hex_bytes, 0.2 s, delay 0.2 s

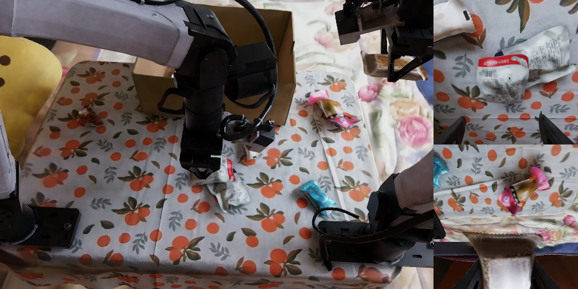R 298 376 434, 0 100 -2, 12 2 99, 49. L -22 496 330, -2 100 -1, -6 -1 -100, 77. Camera 557, 0 81 58, 100 0 0

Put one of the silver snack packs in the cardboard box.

88D85780380080080082D7FA80184F8168057E4260
